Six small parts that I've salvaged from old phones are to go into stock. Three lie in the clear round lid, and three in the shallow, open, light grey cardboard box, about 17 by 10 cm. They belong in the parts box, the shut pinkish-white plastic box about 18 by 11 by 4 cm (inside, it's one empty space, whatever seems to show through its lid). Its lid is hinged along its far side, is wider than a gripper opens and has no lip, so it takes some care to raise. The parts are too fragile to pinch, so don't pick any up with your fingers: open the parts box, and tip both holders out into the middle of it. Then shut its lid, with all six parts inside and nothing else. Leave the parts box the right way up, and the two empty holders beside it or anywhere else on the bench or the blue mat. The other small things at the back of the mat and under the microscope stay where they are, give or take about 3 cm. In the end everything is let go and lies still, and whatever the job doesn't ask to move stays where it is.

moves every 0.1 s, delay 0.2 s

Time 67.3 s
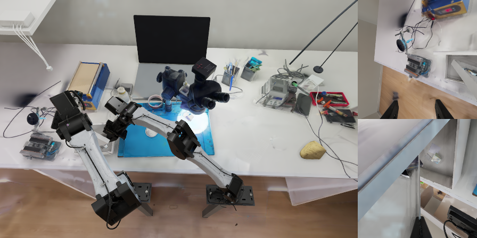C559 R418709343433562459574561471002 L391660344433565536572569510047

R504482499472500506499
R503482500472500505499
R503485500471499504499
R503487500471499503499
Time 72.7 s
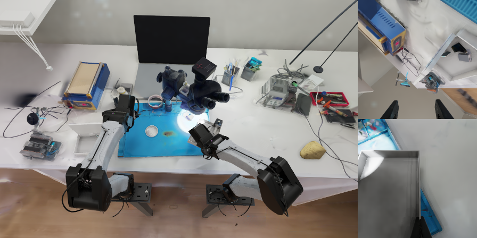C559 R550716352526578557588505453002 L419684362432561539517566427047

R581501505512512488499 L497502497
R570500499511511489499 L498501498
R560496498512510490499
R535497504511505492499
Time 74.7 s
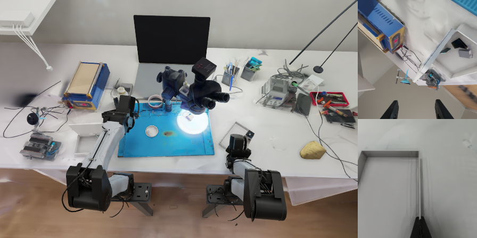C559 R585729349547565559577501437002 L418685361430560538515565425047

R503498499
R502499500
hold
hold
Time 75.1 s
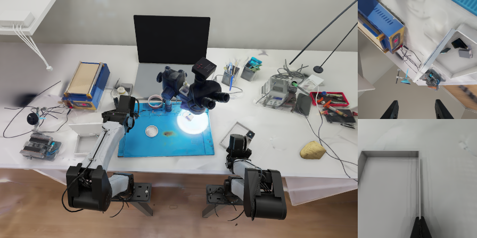C559 R587729349550564558576500435002 L418685361430560538515565426047

hold
hold
hold
hold
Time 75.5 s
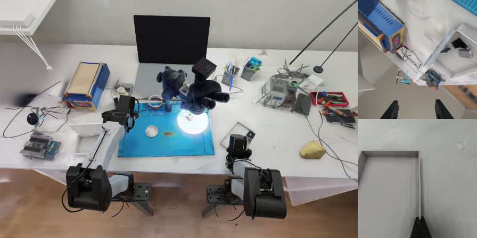C559 R587729349551564558575500434002 L418685361430560538515565426047

R500500500500500500527 L508510506492506504500
R500500500500500500527 L516519512484512508500
R500494500499500500519 L519535516475517516500
R500488499 L516545516471518523500
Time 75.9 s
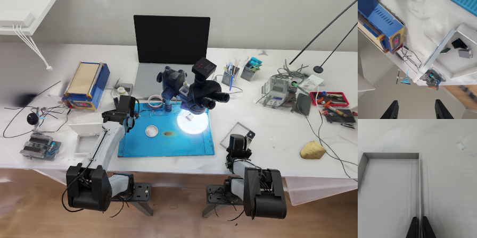C559 R587728349551563559575501434027 L420687362430561538511562422047

R500479499 L499539510477514524500
R500473500 L485526507484510523500
R499471497496499500500 L473508504494505516500
R498473492494500500500 L467498504499501511500
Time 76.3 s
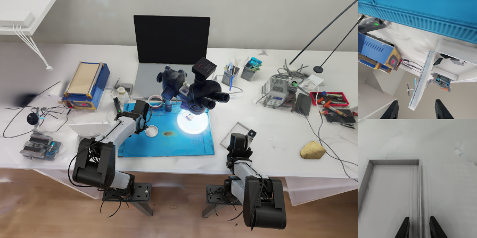C559 R587722350551561561575503434028 L424702365426557535486538409047

R497479489493500501500 L473498501509495503488
R497484488492500501500 L482499500517491498488
R497494489492499501500 L492505493526485492491
R497499491493499500500 L496511485532480488500
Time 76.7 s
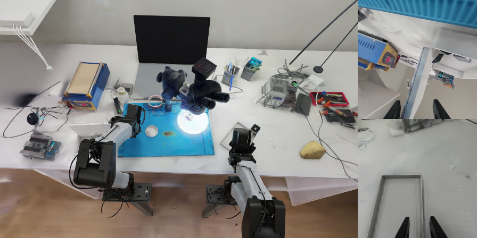C559 R587712350551560561575504434028 L416703364422552535487542410036

R497501493495499500500 L498514478536477486500
R498499496497499500500 L498515476538475485500
R499497498 L499515479540474484500
R499496499 L499514482541474484500
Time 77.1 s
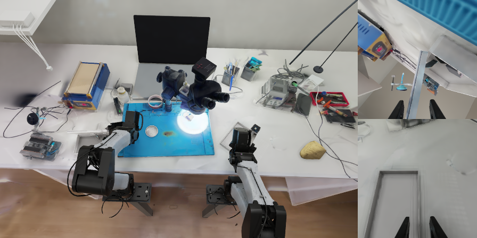C559 R586713348551563559575501434028 L415708357421551535510566426034

R499496500 L500514486541475484500
R499496501 L500514488539475485500
R499498501 L506509493530481489500
L512503497522487493500
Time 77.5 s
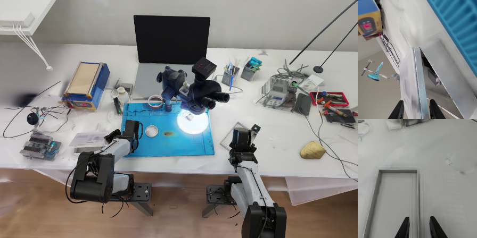C559 R586712348551564558575501434028 L414715350421552534537583458034

L516498498513492496500
L515496494507493498500
L517482491504494495526
L519471489503495492526
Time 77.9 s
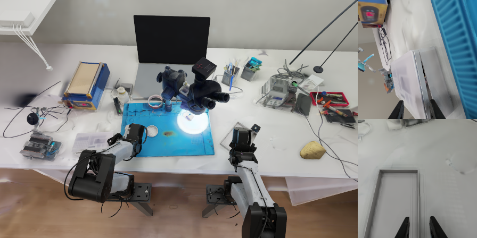C559 R586712348551564558575500434028 L420717349423553537547585475034

L516468488502495491527
L513474485499496491514
L505488484495496495507
L501496486494497498500
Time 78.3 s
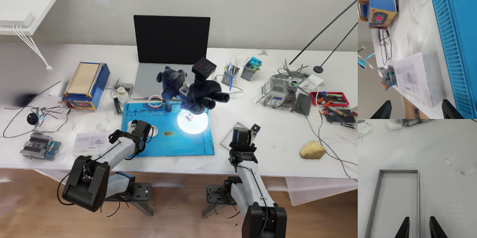C559 R586712348551564558575500434028 L426708349428557539556581483071

L499499491495498500500
L500497496497499500500
L501496499
L501496500
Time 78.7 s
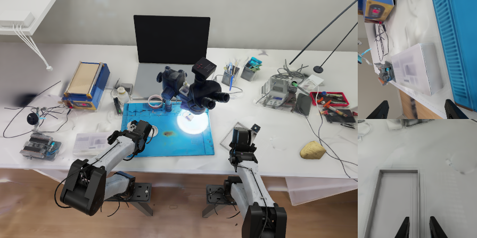C559 R586712348551564558575500434028 L426708345428560535557580481072

L501496501
L501498501
hold
hold
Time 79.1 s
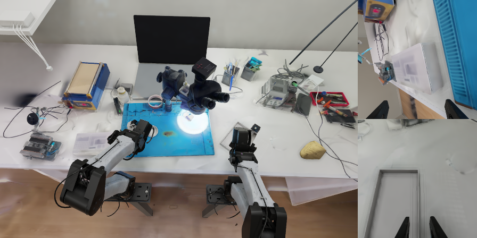C559 R586712348551564558575500434028 L427706345428560535558579481072

hold
hold
hold
hold
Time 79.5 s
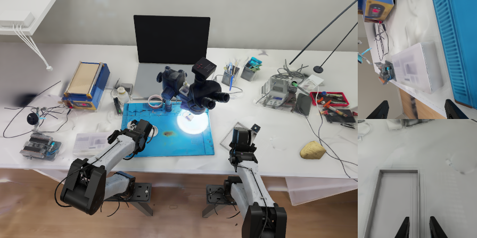C559 R586712348551564558575500434028 L427707345428560534558579481072

hold
hold
hold
hold
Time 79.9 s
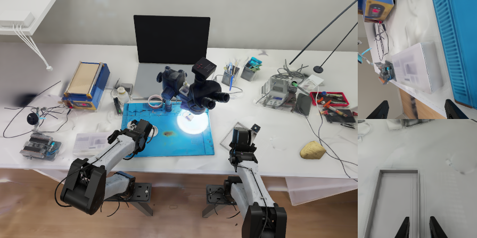C559 R586712348551564558575500434028 L427707345428560534558579481072

hold
hold
hold
hold
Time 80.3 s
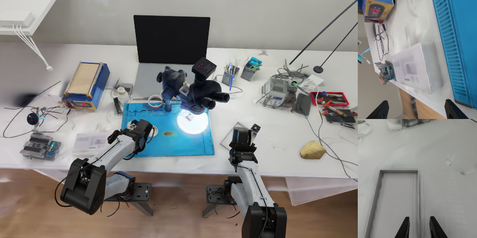C559 R586712348551564558575501434028 L427707345428560534558579481072

hold
hold
hold
hold
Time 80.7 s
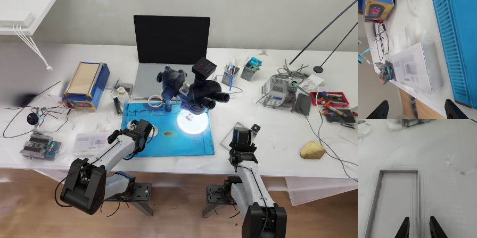C559 R586712348551564558575501434028 L427707345428560534558579481072

done
